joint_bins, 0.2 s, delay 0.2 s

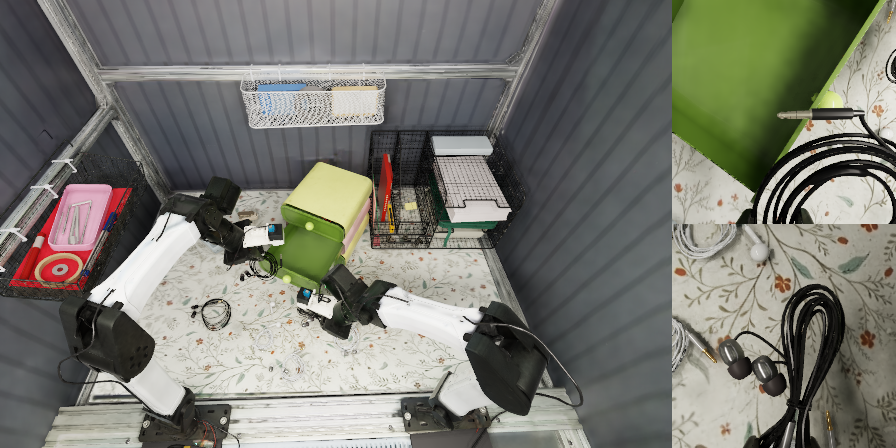R joints 46 84 50 -28 -10 -20, 204 -28 83, 16 46 -87, 94 -33 0, 22. L joints -19 97 95 -70 18 68, 335 136 204, 16 -40 -90, -99 -4 -16, 18. Camera -115 -48 877, 63 -2 -78, -3 -100 0

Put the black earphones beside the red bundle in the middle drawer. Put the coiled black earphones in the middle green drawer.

128 128 128 128 128 128 42 119 148 157 124 124 133 31
